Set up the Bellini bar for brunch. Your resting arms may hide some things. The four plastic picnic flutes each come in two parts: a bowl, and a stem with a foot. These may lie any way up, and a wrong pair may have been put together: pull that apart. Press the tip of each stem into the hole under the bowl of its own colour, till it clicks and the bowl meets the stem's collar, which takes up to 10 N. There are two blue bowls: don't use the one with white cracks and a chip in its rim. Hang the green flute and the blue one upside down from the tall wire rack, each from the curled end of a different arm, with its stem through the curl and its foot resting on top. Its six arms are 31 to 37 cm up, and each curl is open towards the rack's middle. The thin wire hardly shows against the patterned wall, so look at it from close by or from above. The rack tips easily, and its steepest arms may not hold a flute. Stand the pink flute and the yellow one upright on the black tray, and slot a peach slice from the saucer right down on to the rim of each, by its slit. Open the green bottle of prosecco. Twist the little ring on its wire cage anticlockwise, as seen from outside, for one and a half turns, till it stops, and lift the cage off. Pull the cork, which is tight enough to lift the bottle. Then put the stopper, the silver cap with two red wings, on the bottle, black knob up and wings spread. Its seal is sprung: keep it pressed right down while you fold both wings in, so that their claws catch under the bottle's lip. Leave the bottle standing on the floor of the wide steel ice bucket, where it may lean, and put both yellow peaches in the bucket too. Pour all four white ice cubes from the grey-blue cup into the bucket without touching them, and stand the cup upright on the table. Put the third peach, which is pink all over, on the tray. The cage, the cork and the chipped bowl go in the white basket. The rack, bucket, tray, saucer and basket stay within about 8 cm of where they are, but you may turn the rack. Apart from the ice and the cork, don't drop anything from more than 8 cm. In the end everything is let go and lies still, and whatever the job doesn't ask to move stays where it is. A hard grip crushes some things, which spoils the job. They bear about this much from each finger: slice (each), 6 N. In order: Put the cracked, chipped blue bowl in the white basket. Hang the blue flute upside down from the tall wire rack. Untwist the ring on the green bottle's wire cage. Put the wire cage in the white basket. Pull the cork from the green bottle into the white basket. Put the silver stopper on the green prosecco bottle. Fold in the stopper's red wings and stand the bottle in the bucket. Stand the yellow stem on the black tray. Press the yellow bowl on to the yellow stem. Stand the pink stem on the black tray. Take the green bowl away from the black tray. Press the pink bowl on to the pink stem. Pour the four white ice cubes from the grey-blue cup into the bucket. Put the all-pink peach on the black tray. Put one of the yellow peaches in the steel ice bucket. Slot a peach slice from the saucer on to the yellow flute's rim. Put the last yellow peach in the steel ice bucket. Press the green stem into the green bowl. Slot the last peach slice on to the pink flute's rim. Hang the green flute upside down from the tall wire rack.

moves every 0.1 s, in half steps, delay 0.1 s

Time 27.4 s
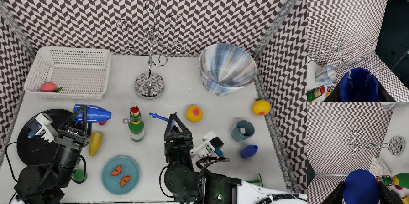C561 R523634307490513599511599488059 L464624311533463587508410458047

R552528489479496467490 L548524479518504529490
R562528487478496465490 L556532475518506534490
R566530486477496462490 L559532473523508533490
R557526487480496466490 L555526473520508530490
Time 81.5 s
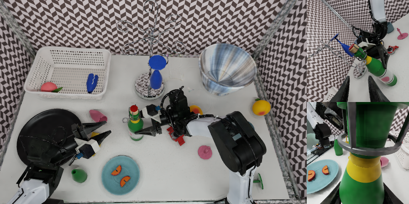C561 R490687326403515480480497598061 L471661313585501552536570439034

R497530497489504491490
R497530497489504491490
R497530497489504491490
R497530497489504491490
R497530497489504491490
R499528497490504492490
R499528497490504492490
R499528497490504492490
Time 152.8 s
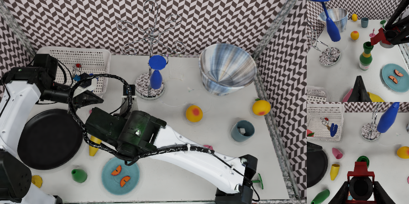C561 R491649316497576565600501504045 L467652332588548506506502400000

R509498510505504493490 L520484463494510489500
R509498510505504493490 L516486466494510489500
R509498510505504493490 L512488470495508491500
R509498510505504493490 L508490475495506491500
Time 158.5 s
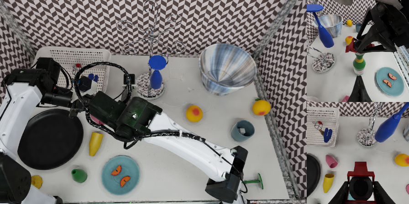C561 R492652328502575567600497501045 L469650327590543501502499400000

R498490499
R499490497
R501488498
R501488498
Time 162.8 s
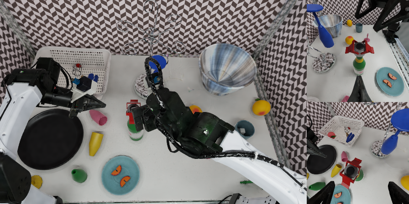C561 R504642325454560566586513548094 L469650327590543501502499400000

R479468509533440535500
R478470506534440538500
R480474502535438536500
R480474496535438536500
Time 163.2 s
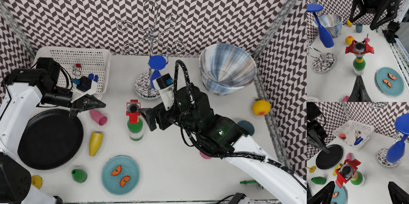C561 R507646328434548558572519567094 L469650327590543501502499400000

R479472493537436537500
R479474487537436537500
R482476486538436538500
R483482484537436535500
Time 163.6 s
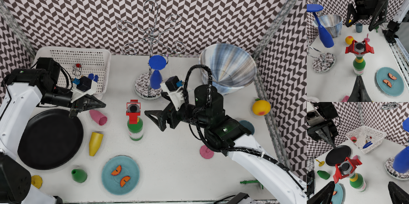C561 R509648330416532544551520583094 L469650327590543501502499400000

R485494485536436532500
R486498481535440530500
R487494479533446529500
R490490476530452526500
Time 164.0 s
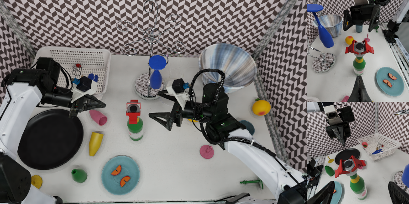C561 R509652330405517525528517595094 L469650327590543501502499400000

R491484479525464519500
R493488480522468516500
R496496483520470515500
R499508487518470514500
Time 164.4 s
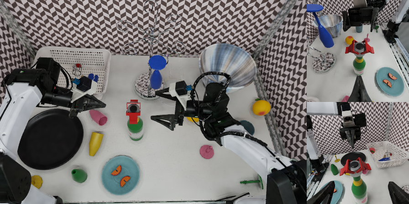C561 R508650329401507512513508599094 L469650327590543501502499400000

R500516489514470514500
R499510487511476511500
R500500485508484508500
R500494485507490505500
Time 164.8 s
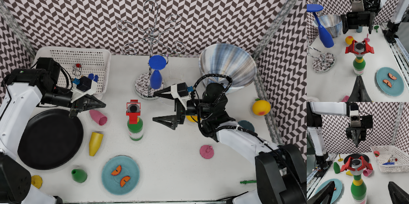C561 R508653329400502503503504600094 L469650327590543501502499400000

R500496489503492503500
R499500491501494503500
R500502494
R500504496
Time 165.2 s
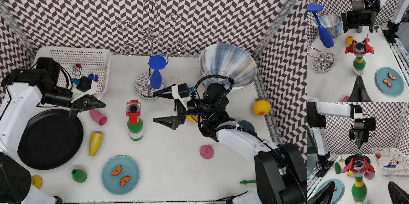C561 R508652328400501501501502600094 L469650327590543501502499400000

R500506496
R500506496
R500508496
R500508496
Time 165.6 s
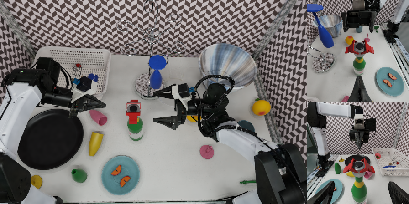C561 R508651328400500501501501600094 L469650327590543501502499400000

R500508496
R500508496
R478508495 L522480500500500506500
R456508497 L544460499499500513500
R457506499 L541460500501500513500
R450500501500502500500 L542458504502496516500
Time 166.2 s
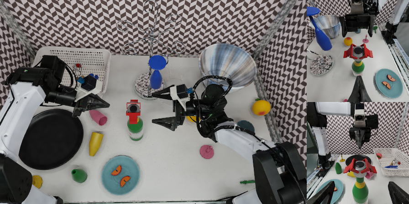C561 R505654327400501498498504600094 L476646326590544497498499400000

R449490509502506501500 L541464506500492520500
R443488511504506502500 L553470507500492522500
R443494513 L567476506502492520500
R449498513 L567490511502490522500
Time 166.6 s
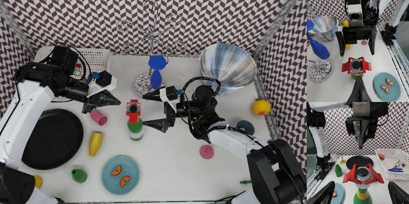C561 R498653326400501499499503600094 L485641325586550495496498400000

R455498514 L560496516502488520500
R467496512 L538494522504486517500
R465496511 L516500528504486512500
R461496510 L500508530501486509500
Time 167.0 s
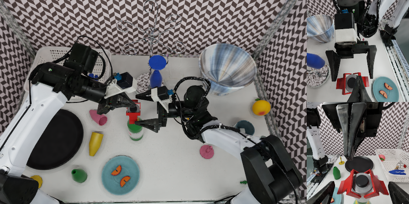C561 R493654327400501500500504600094 L494640323583556495496498400000

R466502510 L497518529501488507500
R477510508 L496524526504490506500
R487508510 L496532524504492506500
R491502507 L494534519502492505500
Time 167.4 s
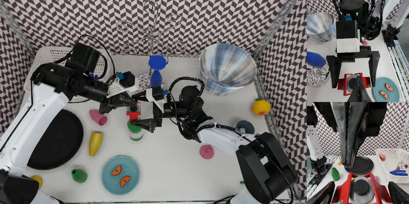C561 R490656327400502500500505600094 L494643324582557497498497400000

R491496505 L494524519505492504500
R492494503 L494520519505494504500
R492496503 L495514517507494503500
R492496503 L494516515507494503500
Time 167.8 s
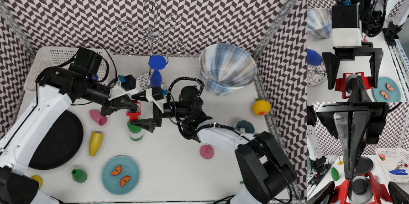C561 R490656327400502500501505600094 L495646325582557496498496400000

R492496503 L494514515505494504500
R492496503 L493504512507494503500
R492496503 L492496514507494503500
R492496503 L493496512507494503500
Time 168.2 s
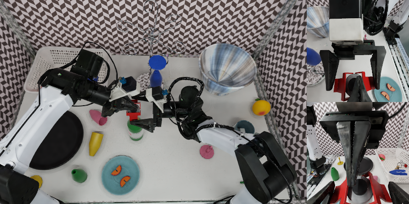C561 R490656327400501501501504600094 L495648325582557496498495400000

R492496503 L493496512507494503500
R495496502 L494496510507494503500
R497494503 L493498512507494503500
R499492502 L491498511507494503500
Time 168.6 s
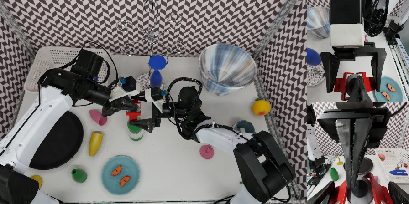C561 R489656327400501501501504600094 L495648325582557496498496400000

R498494504 L491496511507494503500
R499494502 L492496510505494504500
R499494502 L492496510505494504500
R499494502 L492496510507494503500
R499492502 L492496510506494502500
R499494502 L492496510506494502500
R499494502 L492496510505494504500
R499494502 L492496508505494504500
R499494502 L492496508507494505500
R499494502 L492496510505494504500
R499494502 L492494510505494504500
R499496502 L492494510506494502500
L492494510506494502500
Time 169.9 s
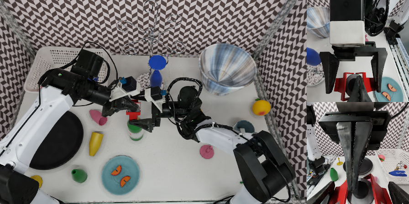C561 R489655328400501501501503600094 L495649325582557496498496400000

L492494510505494504500
L492494510505494504500
L492494510506494502500
L492494510506494502500
L492494510506494502500
L492494508505494504500
L492496508505494504500
L492494508506496502500
L494494508506496502500
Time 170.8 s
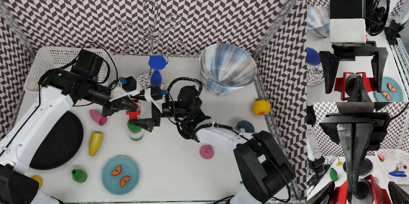C561 R489655328400501501501503600094 L495649325582558497499496400000

L495494507506496502500
L495494507506496502500
L491492511506496502500
L489492515506496502500
L488492519506496502500
L486490522506496502500
L489492521506496502500
L490496518
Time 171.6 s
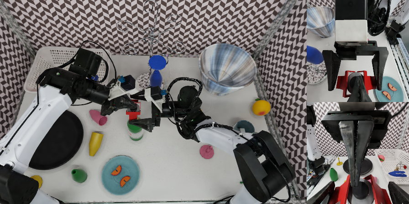C561 R489655328400501501501503600094 L493647326582557499500497400000

L494502515
L495504513
L494502515
L496502516
L496502516
L496502516
L496502516
L496504516
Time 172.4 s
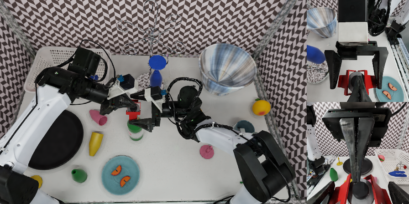C561 R489655328400501501501503600094 L493647327582557499500497400000

L495504513
L496506509
L497506507
L498504506
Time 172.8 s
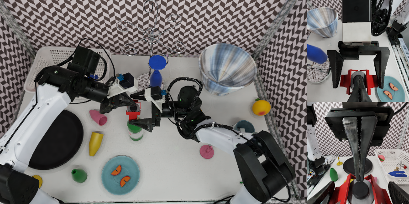C561 R489655328400501501501503600094 L493647327582558499501498400000

L498504506
L498504506
L498504506
L498504506
L498504506
L498504504
L498502504
hold
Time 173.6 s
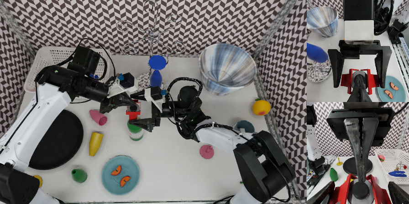C561 R489655328400501501501503600094 L493647328581559500501498400000

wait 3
L500512500499500502500
L498522499497500503500
R500502500500500500474 L498532499495498507500
R500506500500500500474 L498542499493498506500
R500508500500500500485 L497548497492498508500
R502508496 L499550497492498508500
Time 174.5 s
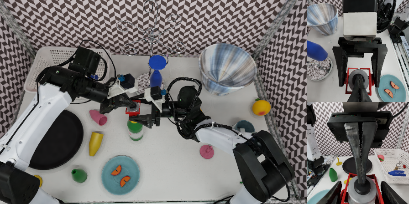C561 R489656328400501502502503600069 L492650328580560500501498400000

R500508496 L497554497490498509500
R502508494 L493564495486496512500
R500516494 L492562492486496514500
R500524494 L490562492485496515500
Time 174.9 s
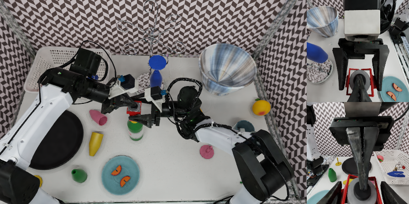C561 R489655328400500502502501600068 L493650329582557500500500400000

R500532494 L489562491484496517500
R503540493494498498500 L487562490483496519500
R503548493493498495500 L488564488483494519500
R503554493490498494500 L487566490483494521500
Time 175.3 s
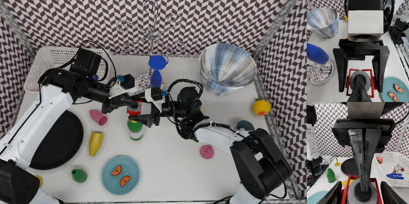C561 R488656329400498502502498600068 L493651330581558501501500400000

R504548491490498494460 L489560489482496516500
R505530489495498496460 L488554493485496515500
R504518491496500498460 L489554491485496515500
R504524491493500495460 L489556489485496515500
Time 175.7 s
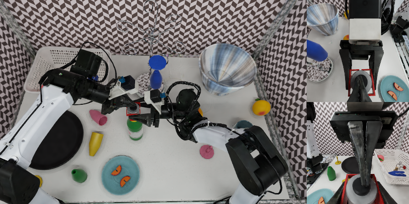C561 R488659328400499501501500600049 L493652329581559500501499400000

R506538492488500493460 L489556489484496517500
R506554492483500489460 L489558489484496517500
R506568490478500486490 L489558491482496516500
R507582488473500482490 L489560491482496516500
R506580490472500484490 L487558490484496517500
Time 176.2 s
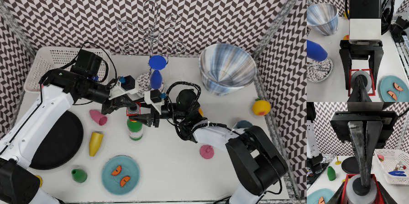C561 R488659328400499501501500600049 L493652329581559500501498400000

R506580490472500484490 L489558491484496517500
R506580490473500482490 L489558491484496517500
R506580490473500482490 L489558491484496517500
R506550492483500489490 L489558491484496517500
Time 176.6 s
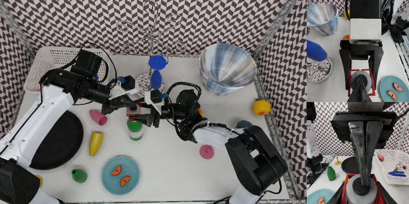C561 R488659328400499501501500600049 L493652329581558500501498400000

R505520493493500495490 L489558491484496517500
R505520493493500495490 L489526491488496514500
R504518495493500495490 L490496492491496511500
R505518493493500495490 L490488492491496511500
R505518493493500495490 L494464493495498507500
R503520493492500494490 L496444494500498500500
R503520493492500494490 L500430494504500495500
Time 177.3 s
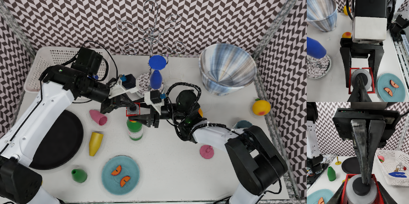C561 R488659328400498500500499600049 L491652329577564498503494400000

R504522495492500494490 L506432492506502490500
R504522495492500494490 L510428491507504488500
R504522495492500494490 L510432491508504486500
R503522493492500494490 L511430494508504486500
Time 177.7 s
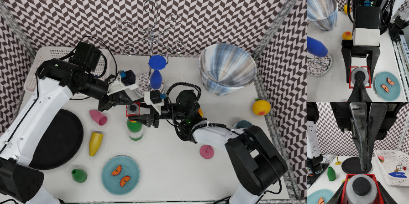C561 R488659328400498500500499600049 L491647329576565499504494400000

R503522493492500494490 L512432492509504484500
R505522493492500494490 L512436492509504484500
R504522495492500494490 L512440492509504484500
R504522495492500494490 L512440492509504484500
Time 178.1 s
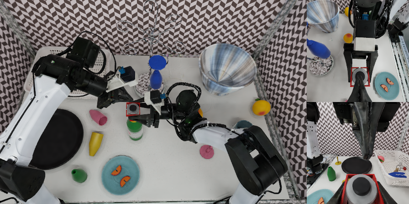C561 R488659328400498500500499600049 L491643329577564500504495400000

R503522493492500494490 L514436493509504484500
R503522493492500494490 L514438493507504483500
R504522495492500494490 L515444491507504483500
R504522495492500494490 L513454490506504485500
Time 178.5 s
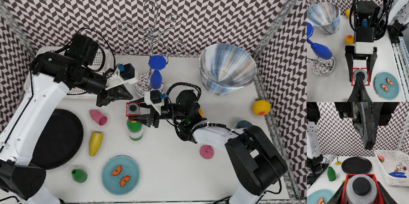C561 R488659328400498500500499600049 L491640329577564501504497400000

R504522495492500494490 L513456490506504485500
R503522493492500494490 L513456490506504485500
R503522493492500494490 L513456490506504485500
R504520495492500494490 L513454490507504483500
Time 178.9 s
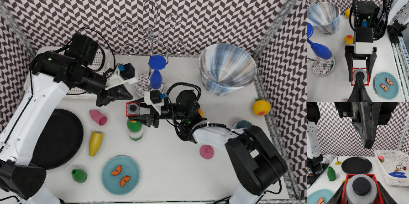C561 R488659328400498500500499600049 L491640329577564500504496400000

R504522495492500494490 L514454493507504483500
R504522495492500494490 L514454493507504483500
R503520493492500494490 L514454493507506483500
R503522493492500494490 L514454493507504483500
R502522494492500494490 L514454493507504483500
R504522495492500494490 L515454491509506484500
R504522495492500494490 L513454490509504484500
R500500500500500500490 L500500500500500500500
hold
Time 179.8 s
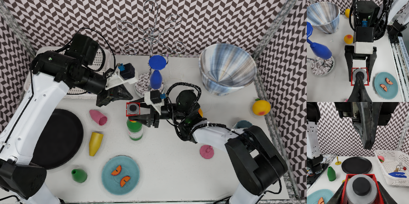C561 R488659328400498500500499600049 L491641329576565500504495400000

hold
L506486496502502494500
L507476494506502492500
L506480496505502493500
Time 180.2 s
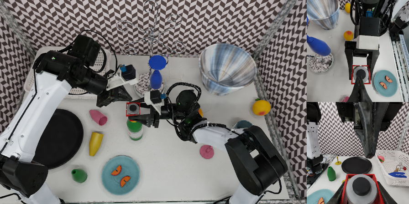C561 R488659328400498500500499600049 L490644330574567499505493400000

L501492498502500496500
L500498500500500500500
hold
L504490500
L504484500505502493500
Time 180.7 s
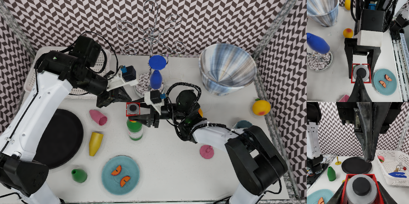C561 R488659328400498500500499600049 L489646330572570498506491401000

L505478498506502492500
L507478499506502492500
L508478497506502492500
L508478497506502492500
L508476497506502492500
L507476499506502492500
L507476499506502492500
L507476499506502492500
L508476497506502492500
L508476497506502492500
L507476499506502492500
L507476499506502492500
L507476499506502492500
L507476499506502492500
L507476499506502492500
L507478499506502492500
L507478499506502492500
L505480498505502493500
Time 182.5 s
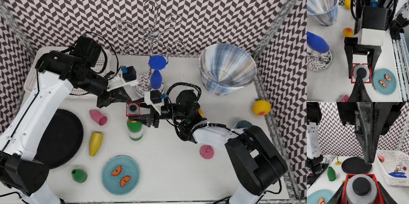C561 R488659328400498500500499600049 L490646330572569498506491401000

L503480497505502493500
L503482497504502495500
L503482497504502495500
L503482497504502495500
L503484497504502495500
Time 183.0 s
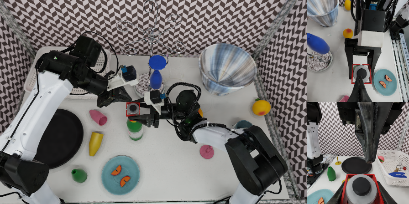C561 R488659328400498500500499600049 L490645330573569498506491401000

L503484497504502495500
L503484497504502495500
L503484497504502495500
L503484497504502495500
L503484497504502495500
L502486496
L501488498
L501490498
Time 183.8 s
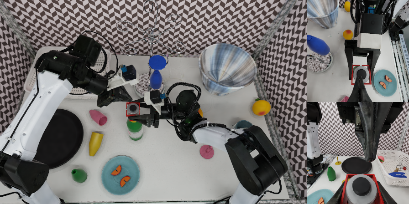C561 R488659328400498500500499600049 L490645330574568498505492400000

L501492498
L501492498
L499492497
L499492497
L499492497
L499492497
L499492497
L499492497
L499492497
L477472497503500499532
L456450497503498499532
L458454496500500500522
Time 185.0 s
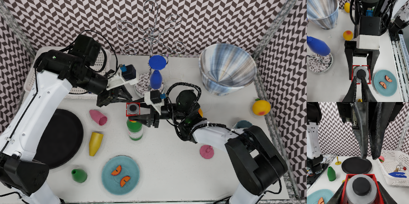C561 R488659328400498500500499600049 L489640330574567500505495400031

L443482491488486508500
L434516486474474515500
R500488500504500502490 L419538486468460519500
R500474500507500505490 L407542483468450524500
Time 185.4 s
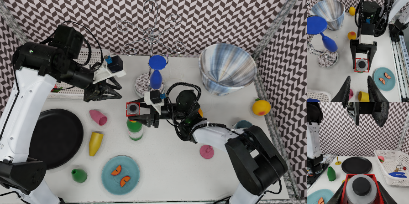C561 R488659328400498500500499600049 L480636331573568505514493401032

R500462500510500506490 L403542477470448524500
R501450498514500508490 L407540479473446523500
R501436498517500511490 L407548479473446523500
R501422498521500513490 L409556479473444523500
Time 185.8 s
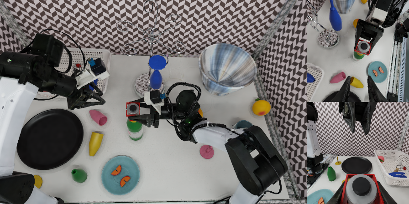C561 R488659328400498500500499600049 L466640327565575513538483409032

R503418499522500514490 L409556479473444523500
R503414497522500514490 L410554478474444522500
R503408497524500514490 L410552476476444522500
R502402494524500514490 L410554471474444522500
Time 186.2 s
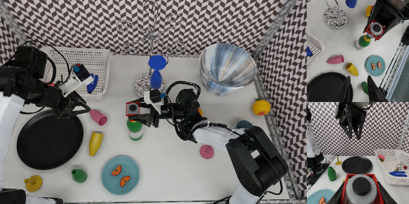C561 R488659328400500501501501600049 L453646323554582519561477424032

R502394494526500515490 L410552467474444522500
R503386493527500518490 L411552465474444520500
R504378491529498519490 L411552459473444519500
R503368488531498519490 L413552455473444519500
